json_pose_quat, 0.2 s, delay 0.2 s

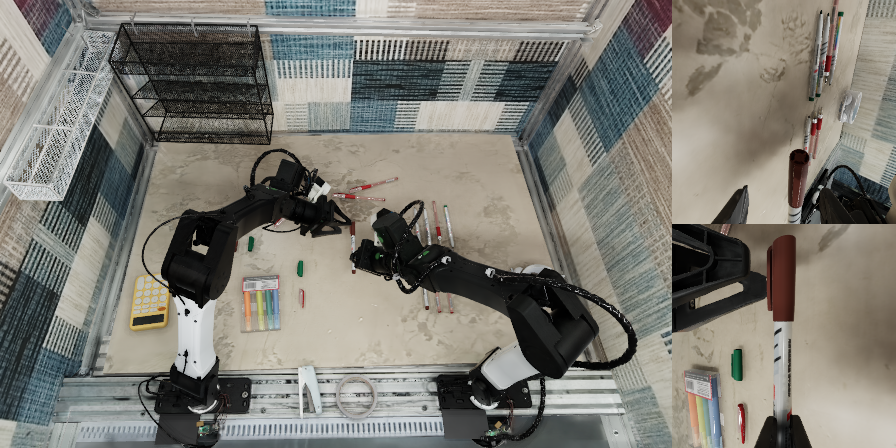R 290 -34 87, 40 55 -74, -2 -80 -60, 9. L 379 2 87, -3 -83 -55, 3 -55 83, 42. Camera -142 30 980, 51 -2 -86, -2 -100 1
{"right": {"position": [0.290, -0.034, 0.087], "rotation": [0.310, -0.929, 0.074, -0.190], "gripper": 0.009}, "left": {"position": [0.379, 0.002, 0.087], "rotation": [0.472, 0.881, 0.005, -0.020], "gripper": 0.042}}

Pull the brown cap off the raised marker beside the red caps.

{"right": {"position": [0.289, -0.034, 0.086], "rotation": [0.307, -0.930, 0.075, -0.189], "gripper": 0.000}, "left": {"position": [0.387, -0.029, 0.075], "rotation": [0.475, 0.880, 0.004, -0.011]}}
